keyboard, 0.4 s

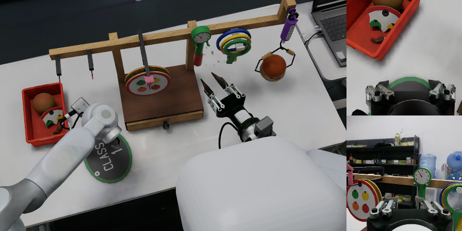R 98 1034 618, -55 3 83, 83 0 55, 36. L -265 1307 560, -24 94 25, 71 -1 70, 86. Camera 1314, 0 90 44, 100 0 0

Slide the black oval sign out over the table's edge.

L> d28 s28
